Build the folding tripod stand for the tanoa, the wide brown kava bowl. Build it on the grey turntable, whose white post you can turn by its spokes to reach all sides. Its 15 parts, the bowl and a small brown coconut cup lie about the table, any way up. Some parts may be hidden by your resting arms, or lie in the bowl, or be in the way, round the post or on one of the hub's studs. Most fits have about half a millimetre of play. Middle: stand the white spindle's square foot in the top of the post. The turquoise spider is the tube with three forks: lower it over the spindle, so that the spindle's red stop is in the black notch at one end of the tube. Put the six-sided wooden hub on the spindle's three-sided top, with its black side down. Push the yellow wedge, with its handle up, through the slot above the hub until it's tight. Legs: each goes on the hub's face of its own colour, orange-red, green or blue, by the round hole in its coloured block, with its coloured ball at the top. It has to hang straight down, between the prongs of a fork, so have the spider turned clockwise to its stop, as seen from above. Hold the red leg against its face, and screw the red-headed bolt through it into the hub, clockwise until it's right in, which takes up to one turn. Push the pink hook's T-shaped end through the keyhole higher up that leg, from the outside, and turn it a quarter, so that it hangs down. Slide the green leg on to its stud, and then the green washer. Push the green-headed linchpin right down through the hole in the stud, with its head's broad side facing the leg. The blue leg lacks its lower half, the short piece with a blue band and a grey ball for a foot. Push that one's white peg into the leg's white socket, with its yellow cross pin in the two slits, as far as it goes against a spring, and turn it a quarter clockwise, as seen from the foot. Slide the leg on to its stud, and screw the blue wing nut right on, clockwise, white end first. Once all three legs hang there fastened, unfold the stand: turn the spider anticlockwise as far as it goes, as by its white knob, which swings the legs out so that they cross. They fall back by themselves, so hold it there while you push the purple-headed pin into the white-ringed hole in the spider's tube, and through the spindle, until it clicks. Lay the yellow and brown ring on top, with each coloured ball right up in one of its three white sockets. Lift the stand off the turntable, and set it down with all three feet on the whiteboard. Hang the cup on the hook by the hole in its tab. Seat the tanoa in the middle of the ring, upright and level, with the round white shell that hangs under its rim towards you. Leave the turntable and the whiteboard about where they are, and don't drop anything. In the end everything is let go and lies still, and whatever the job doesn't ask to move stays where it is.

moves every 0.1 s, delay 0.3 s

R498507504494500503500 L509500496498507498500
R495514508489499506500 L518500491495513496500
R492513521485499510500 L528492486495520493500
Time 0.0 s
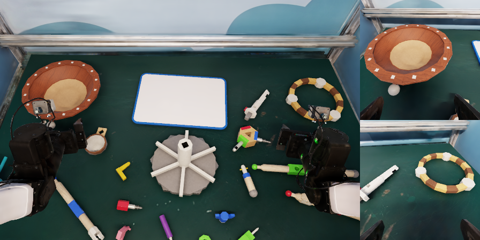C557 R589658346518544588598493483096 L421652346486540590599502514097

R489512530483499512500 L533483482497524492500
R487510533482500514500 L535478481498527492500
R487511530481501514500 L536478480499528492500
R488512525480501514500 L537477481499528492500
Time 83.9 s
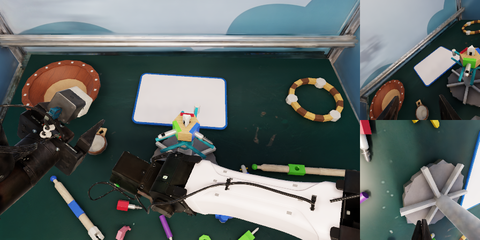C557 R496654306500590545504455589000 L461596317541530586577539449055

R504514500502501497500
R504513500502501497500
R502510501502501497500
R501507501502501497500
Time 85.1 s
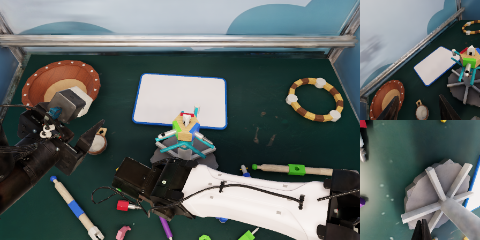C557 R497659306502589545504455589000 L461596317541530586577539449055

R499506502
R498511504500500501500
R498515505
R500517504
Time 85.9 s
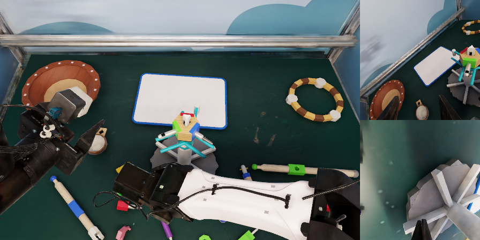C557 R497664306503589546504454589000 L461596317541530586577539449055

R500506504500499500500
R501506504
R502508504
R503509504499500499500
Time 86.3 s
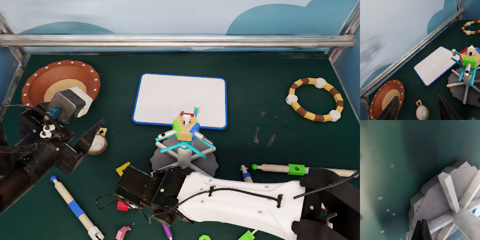C557 R497667306502588547505453588000 L461596317541530586577539449055

R502506504
R502503504
R502501504
R502500504
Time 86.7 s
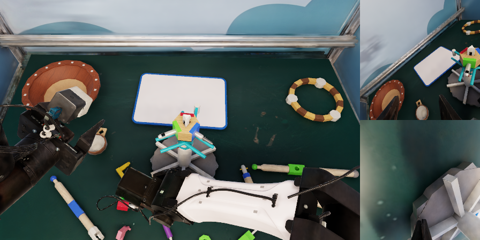C557 R497670306503589546504454588000 L461596317541530586577539449055

R502500504
R502500504
R502500503
hold
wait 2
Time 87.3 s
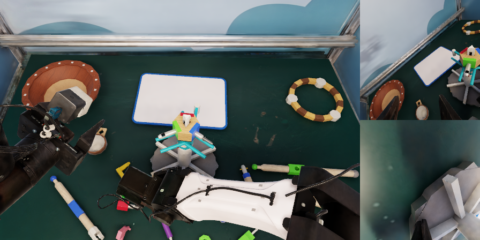C557 R497670307503589546505454588000 L461596317541530586577539449055

R502500498500494501500
R505499497500489502500
R509499495500482501500
R513498495500477500500
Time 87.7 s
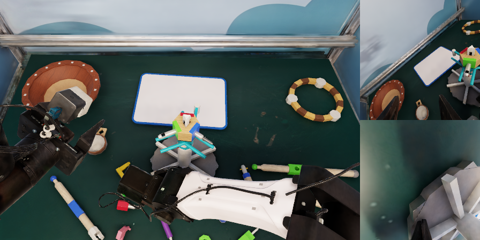C557 R498670308503588547504453588000 L461596317541530586577539449055

R516498495499473499500
R521499494499470498500
R527500496499469495500
R529501497499469494500
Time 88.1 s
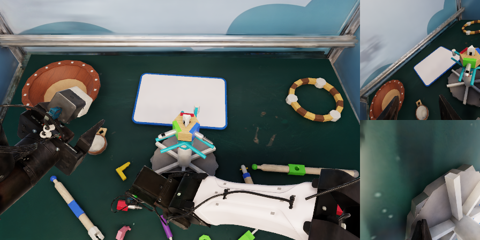C557 R499670307491587548491451587000 L461596317541530586577539449055

R531502500500470493500
R532503501500470494500
R526503501500478494500
R525504502501482493500
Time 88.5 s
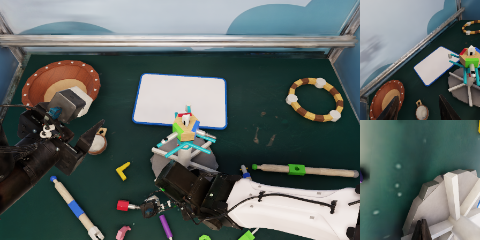C557 R504669307476587543467451581000 L461596317541530586577539449055

R523505502501485493500
R525505503500487494500
R524504503500491494500
R523505503500493494500
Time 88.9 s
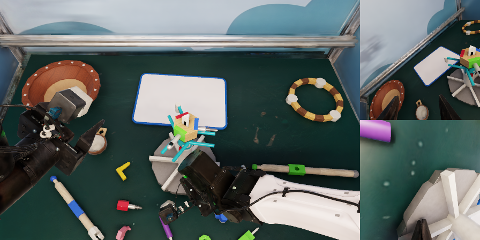C557 R509669307467587537449451571000 L461596317541530586577539449055

R521505503500495494500
R522505504500496494500
R523505505500497494500
R523505505500498494500
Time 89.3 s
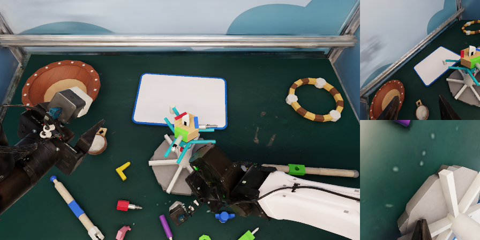C557 R511669309463587533441451564000 L461596317541530586577539449055

R521504503500500494500
R518504502500501494500
R517504500500502494500
R517504500500503495500
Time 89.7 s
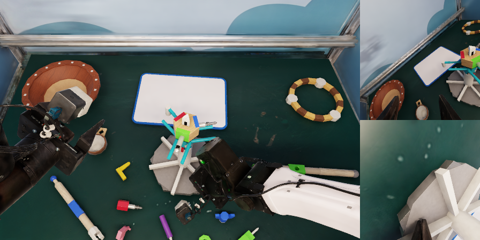C557 R513669310461587531437451560000 L461596317541530586577539449055

R517504500500504495500
R517504501500504495500
R515504501499504495500
R512504501500503495500
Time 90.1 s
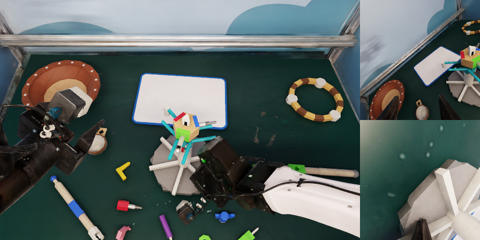C557 R513669310461587531436451559000 L461596317541530586577539449055

R509504499500502496500
R507503499500501497500
R504502500
hold
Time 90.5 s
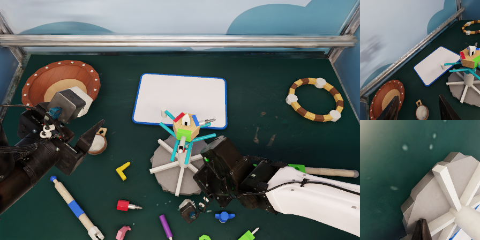C557 R516669311463588532436452560000 L461596317541530586577539449055

hold
hold
hold
hold
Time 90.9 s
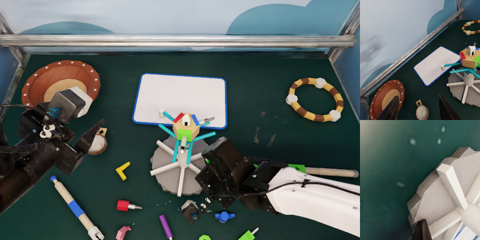C557 R518670310466588532436453561000 L461596317541530586577539449055

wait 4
R501494495498500499500
R504488491497500497500
R503479490497500498500 L503499499501501500500
R499470491 L505498498501503500500
R491461494498502508500 L498512496500505502500
R486456496498505514500 L491525495500507504500
R483465496498504515500 L491525495499506503500
R481469494497504517500 L494529491498507506500
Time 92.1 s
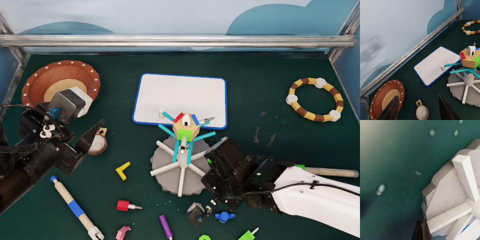C557 R523668308474592530434461564000 L461596316542530586576540449055

R480471493495504519500 L497530487497508508500
R480468493495505522500 L492541484494508511500
R478469493496504521500 L491536486494506510500
R479469492495504523500 L496539483493506512500
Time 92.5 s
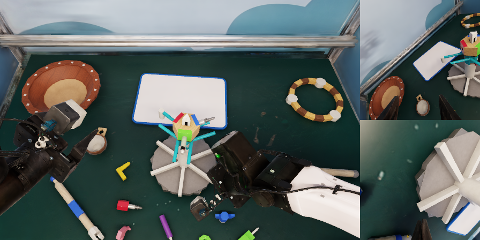C557 R525661308473591532441458569000 L457603315543533584574542446055

R481469491494505525500 L501543480493507515500
R483471491494505524500 L501544481493506516500
R484469489493506526500 L506543482493506519460
R484467488492507528500 L510540484495506521460
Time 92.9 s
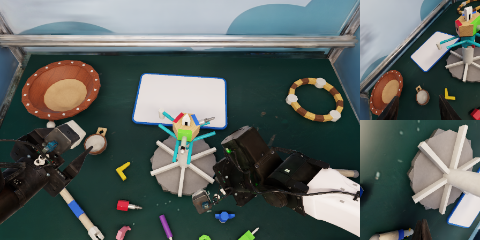C557 R526655309467588534454453575000 L453612311543539582567546443055

R487465488492509530500 L517539484496508522464
R487462488492509532500 L519540487496508524484
R487462488492508532500 L521538491497508525500
R487461488492507533500 L523536493499509525500
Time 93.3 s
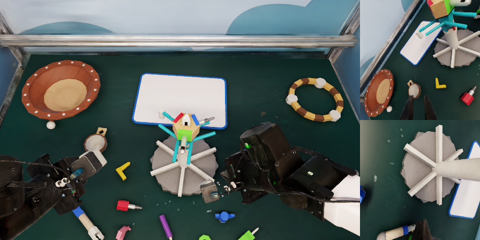C557 R529649309458583536473450582000 L459622305545549575552553434010

R483468489494502527500 L512525497501504518500
R483467488494501527500 L514521500503505517500
R484464489494501528500 L520520501504507518500
R484468490496500525500 L518514501503507514500
